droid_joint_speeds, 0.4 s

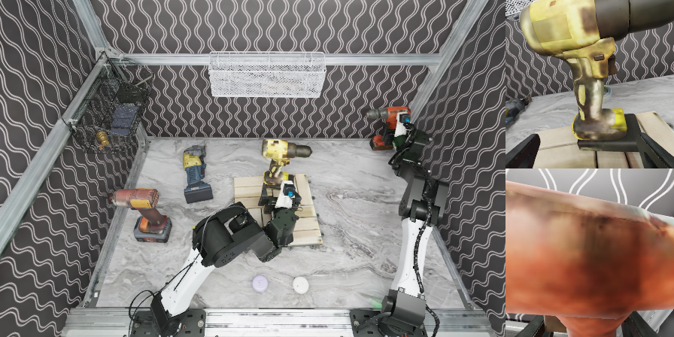R joints -19 160 126 34 -21 -10, 710 -502 131, 100 2 0, 1 -99 17, 56. L joints -57 128 57 73 -57 11, 393 -12 122, 100 4 1, 4 -98 -18, 90. Camera -134 75 876, 63 0 -78, 0 -100 0

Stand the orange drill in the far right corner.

[0.00, 0.01, 0.00, -0.02, -0.01, -0.02, 0.00, 0.17, 0.14, 0.30, -0.15, 0.15, 0.00, 0.00]
